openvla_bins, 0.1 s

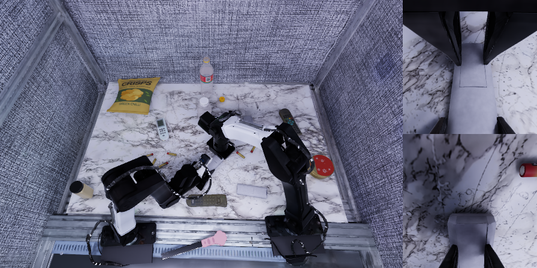R 81 91 934, 4 51 86, 71 59 -38, 25. L 27 150 922, 61 -28 74, 72 59 -37, 44. Camera 882, -3 -51 -86

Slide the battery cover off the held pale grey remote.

135 105 125 148 133 129 61 121 139 134 120 121 134 56
